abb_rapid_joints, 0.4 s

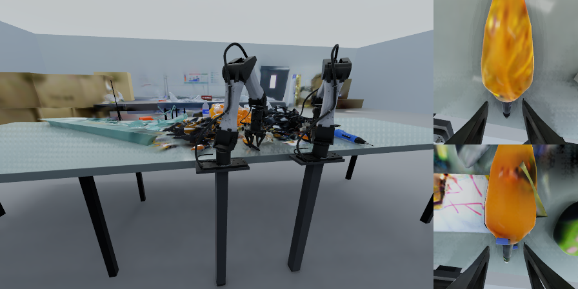R joints -35 93 50 -50 0 -47, 202 -368 22, -2 2 -100, 23 -97 -2, 52. L joints -48 102 61 -52 1 -64, 191 15 22, -3 2 -100, 28 -96 -3, 51. Camera -623 362 316, 93 -16 -32, -17 -99 0
T_ROB_R: MoveAbsJ [-34.5,92.7,50.1,-49.5,0.3,-47.4], vmax, fine, tool0;
T_ROB_R: g_MoveTo 51.7;
T_ROB_L: MoveAbsJ [-48.3,102.3,61.0,-51.6,1.1,-64.1], vmax, fine, tool0;
T_ROB_L: g_MoveTo 51.4;

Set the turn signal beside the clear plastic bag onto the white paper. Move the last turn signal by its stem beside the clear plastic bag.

T_ROB_R: MoveAbsJ [-31.5,84.8,60.6,-64.5,0.5,-45.3], vmax, fine, tool0;
T_ROB_R: g_MoveTo 52.0;
T_ROB_L: MoveAbsJ [-46.8,95.1,70.9,-65.0,-0.2,-61.7], vmax, fine, tool0;
T_ROB_L: g_MoveTo 51.8;
